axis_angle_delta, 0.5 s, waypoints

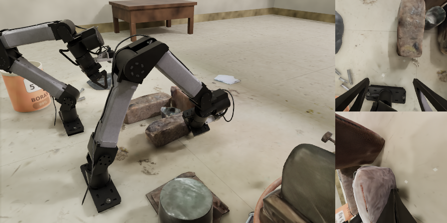R 399 -125 34, 22 58 -78, -1 -80 -60, 0. L 147 188 175, 42 4 -91, 5 -100 -2, 92. Camera -92 -783 568, 44 75 -49, 86 -50 0

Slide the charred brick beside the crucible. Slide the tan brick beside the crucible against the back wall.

right position: -0.4 -0.9 0.4; rotation: -0.56 -0.55 0.62 0.2
left position: 0.0 0.1 0.0; rotation: -0.72 -0.43 -0.55 0.7; gripper: 9.2
